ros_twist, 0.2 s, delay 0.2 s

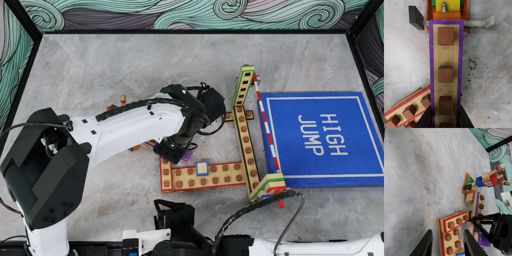R 101 82 106, 59 58 -57, 72 -4 70, 40. L 267 66 64, 12 22 -97, 89 -47 0, 31. Camera -3 7 717, 45 0 -89, 0 -100 0

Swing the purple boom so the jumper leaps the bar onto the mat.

right_twist: {linear: {x: 0.000, y: 0.000, z: 0.000}, angular: {x: 0.00, y: 0.00, z: 0.00}}
right_gripper: {position: 0.040}
left_twist: {linear: {x: -0.009, y: 0.007, z: 0.000}, angular: {x: 0.00, y: 0.00, z: -0.67}}
left_gripper: {position: 0.017}
